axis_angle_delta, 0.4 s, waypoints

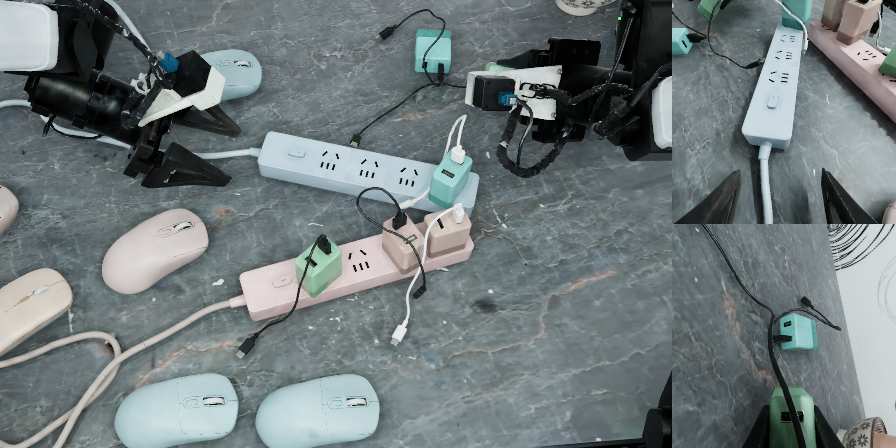R 431 -245 52, 69 50 -53, 67 -15 73, 25. L 377 66 30, -19 -85 -49, -98 21 1, 63. Camera -119 -12 724, 50 -4 -87, -9 -100 0

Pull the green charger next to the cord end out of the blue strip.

right position: 3.1 -3.8 -1.0; rotation: -0.61 -0.68 -0.41 12.2; gripper: 0.0
left position: 0.0 -0.1 0.0; rotation: -0.56 -0.27 -0.78 0.8; gripper: 6.3
